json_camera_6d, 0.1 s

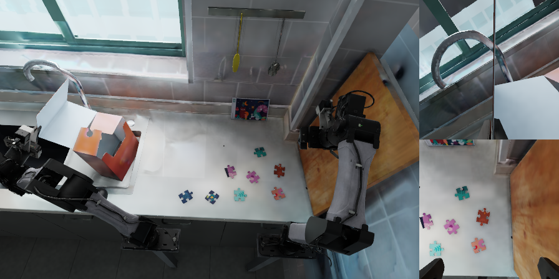R 344 4 795, -1 10 99, 100 6 0, 92. L -608 -38 857, 23 -82 52, 83 44 33, 4. Camera 967, 2 -54 -84
{"right": {"position": [0.344, 0.004, 0.795], "rotation": [0.057, -0.993, 0.102, 0.998, 0.058, 0.004], "gripper": 0.092}, "left": {"position": [-0.608, -0.038, 0.857], "rotation": [0.505, -0.359, -0.785, 0.833, 0.443, 0.333], "gripper": 0.004}}

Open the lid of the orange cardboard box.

{"right": {"position": [0.344, 0.004, 0.795], "rotation": [0.057, -0.993, 0.102, 0.998, 0.058, 0.004], "gripper": 0.092}, "left": {"position": [-0.600, -0.041, 0.847], "rotation": [0.507, -0.356, -0.785, 0.829, 0.451, 0.331], "gripper": 0.003}}
